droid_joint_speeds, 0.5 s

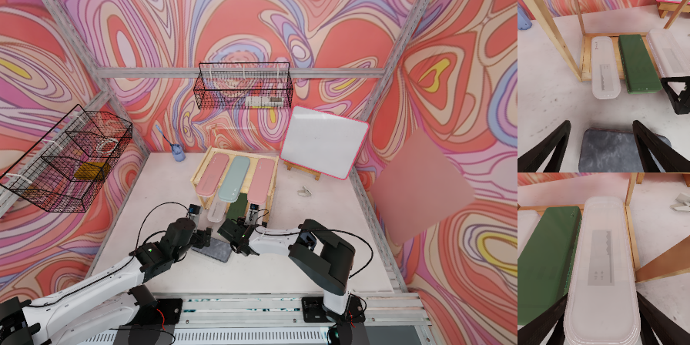R joints 59 109 60 -19 44 63, 298 -38 41, 74 -14 -66, -21 -98 -3, 69. L joints -40 59 26 -10 -19 -17, 259 160 95, 74 -19 -65, -25 -97 0, 82. Camera -50 -59 795, 63 0 -77, -1 -100 0

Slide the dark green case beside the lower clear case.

[-0.01, 0.01, -0.01, 0.02, 0.01, 0.00, 0.69, 0.00, 0.00, 0.00, 0.00, 0.00, 0.00, 0.11]
